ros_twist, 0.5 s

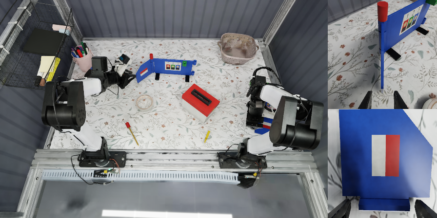R 186 -391 21, -7 -29 -96, -96 27 -1, 79. L 395 198 99, 58 -63 -51, -73 -68 0, 26. Camera -196 23 840, 47 2 -88, 1 -100 -1

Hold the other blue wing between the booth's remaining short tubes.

right_twist: {linear: {x: -0.001, y: 0.000, z: 0.009}, angular: {x: 0.00, y: 0.01, z: 0.00}}
right_gripper: {position: 0.020}
left_twist: {linear: {x: 0.010, y: -0.008, z: 0.064}, angular: {x: -0.03, y: 0.03, z: 0.02}}
left_gripper: {position: 0.026}
